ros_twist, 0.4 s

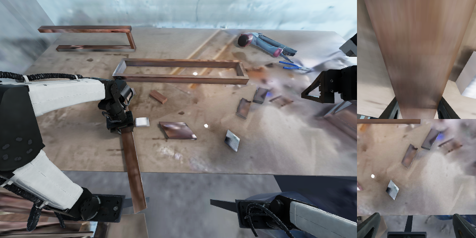R 276 -362 313, 47 -2 -88, -1 -100 1, 94. L 294 256 25, -15 1 -99, 38 -92 -7, 48. Camera 47 0 560, 51 3 -86, 3 -100 -1

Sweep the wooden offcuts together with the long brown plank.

right_twist: {linear: {x: 0.000, y: 0.000, z: 0.000}, angular: {x: 0.00, y: 0.00, z: 0.00}}
right_gripper: {position: 0.094}
left_twist: {linear: {x: -0.053, y: -0.135, z: -0.003}, angular: {x: -0.04, y: 0.07, z: -0.30}}
left_gripper: {position: 0.005}
